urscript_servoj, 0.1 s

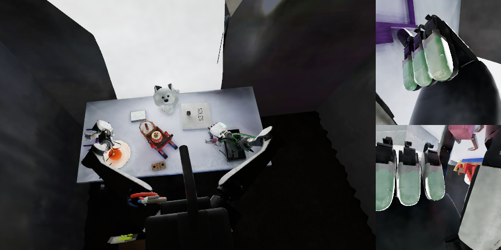R joints -67 -53 55 12 42 -60, 377 -203 19, -20 55 -81, -92 -38 -2, 39, tips 29 99 70, 35 37 77, 15 70 -3, 30 67 -19, 44 66 -31. L joints 64 -64 93 122 32 -64, 481 544 15, -4 60 -80, 100 6 0, 55, tips 5 -114 87, 5 -34 91, 16 -80 19, 36 -79 13, 54 -79 7. Camera -182 -5 1281, 48 -3 -88, -9 -100 -1
servoj([-1.1692, -0.9287, 0.9639, 0.2066, 0.7248, -1.0544]) # right
rq_move(152) # right
set_thumb([0.029, 0.099, 0.070]) # right
set_index([0.035, 0.037, 0.077]) # right
set_middle([0.015, 0.070, -0.003]) # right
set_ring([0.030, 0.067, -0.019]) # right
set_little([0.044, 0.066, -0.031]) # right
servoj([1.1201, -1.1239, 1.6241, 2.1378, 0.5520, -1.1128]) # left
rq_move(112) # left
set_thumb([0.005, -0.114, 0.087]) # left
set_index([0.005, -0.034, 0.091]) # left
set_middle([0.016, -0.080, 0.019]) # left
set_ring([0.036, -0.079, 0.013]) # left
set_little([0.054, -0.079, 0.007]) # left

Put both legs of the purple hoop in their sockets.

servoj([-1.1688, -0.9198, 0.9780, 0.1805, 0.6972, -1.0382]) # right
rq_move(153) # right
set_thumb([0.028, 0.100, 0.070]) # right
rq_move(121) # left
set_thumb([0.005, -0.115, 0.087]) # left
